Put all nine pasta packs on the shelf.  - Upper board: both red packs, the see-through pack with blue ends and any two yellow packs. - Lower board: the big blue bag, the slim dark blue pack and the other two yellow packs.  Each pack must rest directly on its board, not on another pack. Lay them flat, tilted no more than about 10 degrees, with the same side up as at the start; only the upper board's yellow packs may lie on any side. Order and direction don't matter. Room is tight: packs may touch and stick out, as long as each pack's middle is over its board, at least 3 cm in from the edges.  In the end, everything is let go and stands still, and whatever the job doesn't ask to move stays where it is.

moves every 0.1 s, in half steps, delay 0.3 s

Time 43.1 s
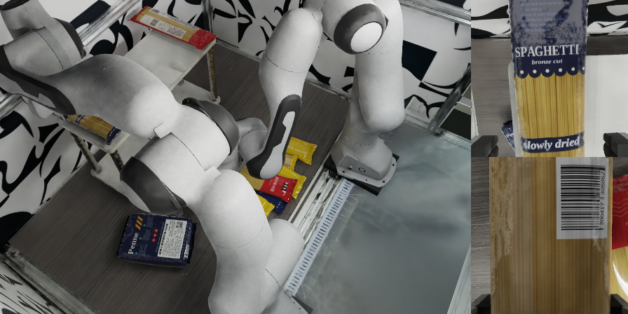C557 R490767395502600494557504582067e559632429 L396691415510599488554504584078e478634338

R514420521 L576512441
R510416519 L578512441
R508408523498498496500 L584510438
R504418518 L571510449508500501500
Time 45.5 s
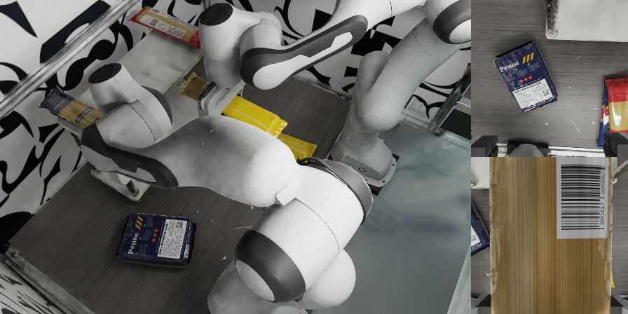C557 R495697417506600498555499583067e609623429 L446706377513598489549504587078e523623302

R419464532496494496500 L552568505512492503500
R408476535496492496500 L555568513512492503500
R398484540496492496500 L563574518512490503500
R410486534496494496500 L553562517510492503500
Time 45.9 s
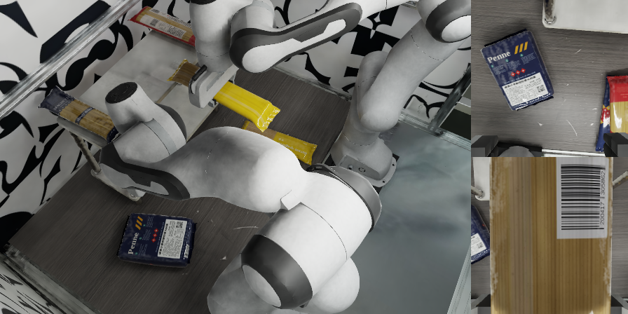C557 R489689422504600498555500583067e606622429 L452716375514599491546502589078e526624300

R406488535496494498500 L556560523510492503500
R402490537498494498500 L559558532510492503500
R396488540498494500500 L564562540510492501500
R408488533 L553552535508494501500
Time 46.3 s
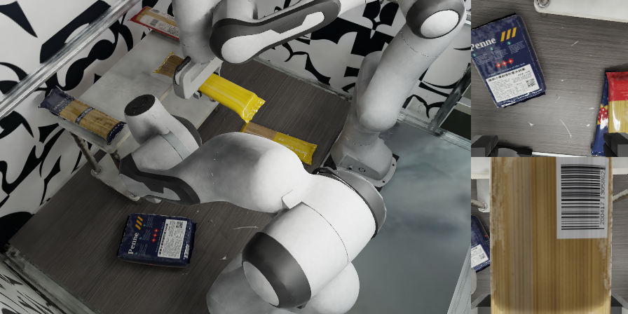C557 R479688428504600497555500584067e596622431 L460725377515599493543500590078e526624300

R404490535 L554552541506494501500
R402492539 L556554550506494501500
R393492542498494500500 L563558560506494499500
R408494535 L551550551506496499500
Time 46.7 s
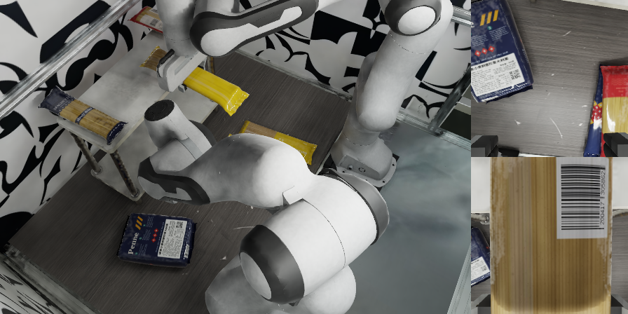C557 R469688434503600497555500584067e587622434 L469732381515599495541499591078e526624300

R406494537 L553552553506496499500
R404496539 L553554555506494499500
R395494542500494498500 L563558560506494499500
R410494536 L551550551504494496500
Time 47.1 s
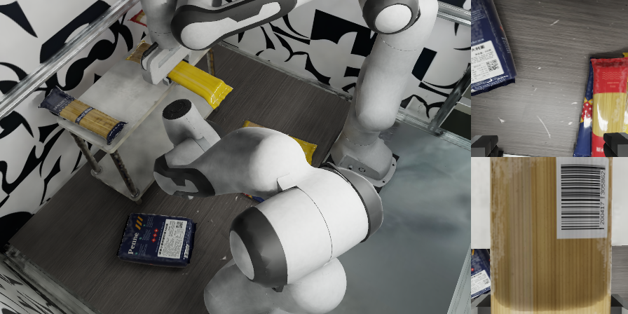C557 R458688440502600497555501584067e577624437 L477738387515599495540498592078e523623304

R406498537 L555552554504494496500
R404498539500496498500 L555552559504494496500
R395498544 L562554568506494497500
R408498535 L552546561504494496500
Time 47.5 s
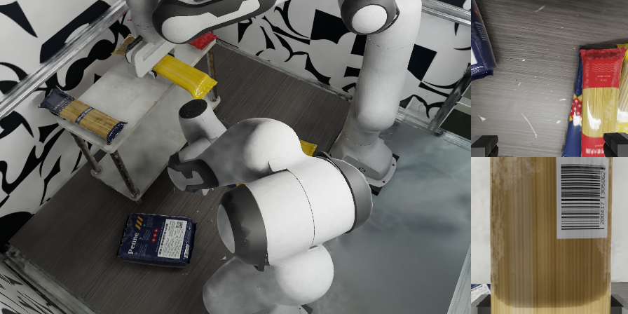C557 R448688445501600498554501584067e567628440 L485744392515599496539498592078e519622310

R406500537498494500500 L556548564505494494500
R402502539 L558550566505494494500
R397502542 L562554570507494495500
R410502536 L554548561505494494500
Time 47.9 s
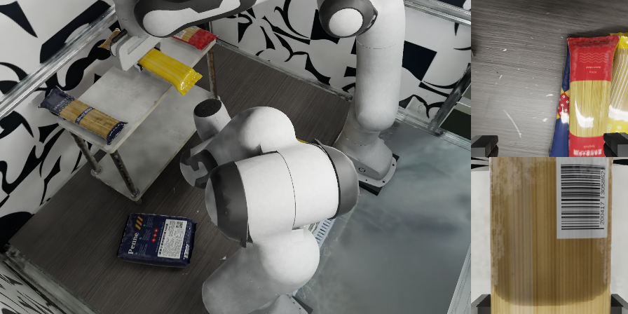C557 R438687451500600498555502584067e557633443 L493750398515599496538498592078e515622317

R431504524 L549546557505494494500
R453506510 L541542552505494494500
R468504501 L536538548504494496500
R478500496 L532534543504496498500
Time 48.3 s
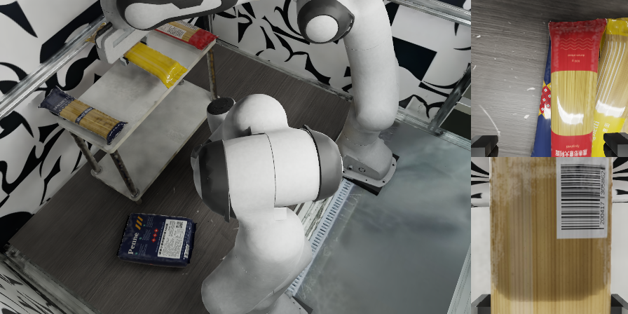C557 R428687457500600497554503584067e548639446 L501756405517599497537497593078e511623326

R482500494 L526528539
R485500492 L523524534
R485502492 L519520532506496499500
R486498497 L517520530506496499500
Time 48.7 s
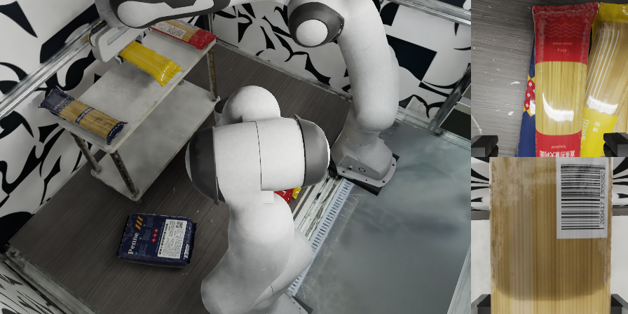C557 R425688459500600497554503584067e544643447 L506760409518598497536497593078e507625333

R490494501 L515518528506498499500
R496492504 L515518528
R500492504 L514516525
R502494502 L510514523
